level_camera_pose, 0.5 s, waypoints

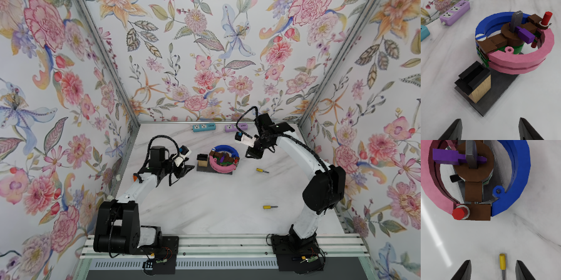R 192 711 500, -33 92 22, 40 -8 91, 40. L -101 747 460, 71 50 49, 57 -1 -82, 51. Camera 892, 0 77 63, 100 0 0
R548678375467592522540492591040 L475687365571550549557499418051

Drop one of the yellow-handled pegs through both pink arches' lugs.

R576695372465592514534499594028
